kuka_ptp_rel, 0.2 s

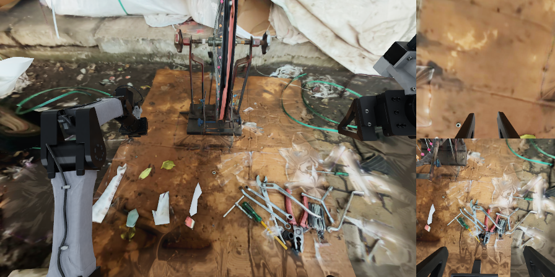R joints -13 76 98 -84 -6 -13, 275 -293 462, 47 0 -88, 2 -100 1, 92. L joints 7 153 121 -41 5 -3, 562 305 86, 30 -5 -95, 14 -99 10, 28. Camera 52 5 711, 61 0 -79, 1 -100 0

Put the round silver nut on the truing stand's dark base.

L: PTP_REL {A1 1.58, A2 0.10, A3 -4.40, A4 3.25, A5 -1.39, A6 0.53}
L: GRIP(27.5)
